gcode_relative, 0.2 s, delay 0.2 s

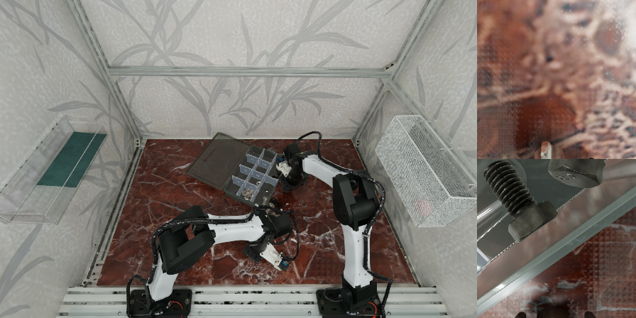R 430 -164 19, 15 7 -99, 43 -90 0, 35. L 154 -13 17, 0 0 -100, -82 58 0, 39. Camera -117 51 886, 63 0 -77, 0 -100 0

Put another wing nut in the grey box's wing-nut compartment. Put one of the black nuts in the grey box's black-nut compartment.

T1 G91 G1 X0.4 Y-0.1 Z0.6 A0.0 B0.0 C0.0 S34.0
T2 G91 G1 X0.3 Y0.6 Z0.9 A0.0 B0.0 C0.0 S23.2
